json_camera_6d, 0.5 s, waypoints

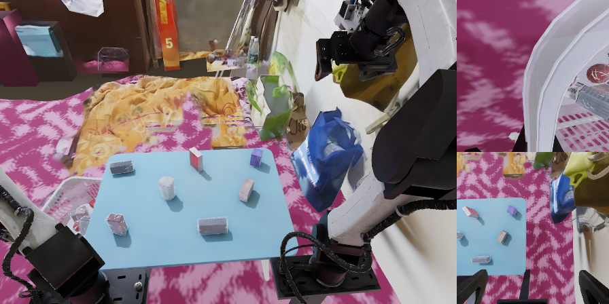R 233 -159 565, -7 32 94, 100 -2 8, 94. L -528 288 820, 0 64 77, 8 -77 64, 15. Camera 670, 4 -73 -68
{"right": {"position": [0.233, -0.159, 0.565], "rotation": [-0.042, -0.947, 0.319, 0.997, -0.018, 0.076], "gripper": 0.094}, "left": {"position": [-0.528, 0.288, 0.820], "rotation": [-0.997, -0.063, 0.051, 0.082, -0.767, 0.637], "gripper": 0.015}}

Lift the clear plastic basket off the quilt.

{"right": {"position": [0.233, -0.159, 0.565], "rotation": [-0.041, -0.947, 0.319, 0.997, -0.018, 0.076], "gripper": 0.094}, "left": {"position": [-0.536, 0.270, 0.817], "rotation": [-0.996, -0.081, 0.036, 0.086, -0.793, 0.604], "gripper": 0.000}}
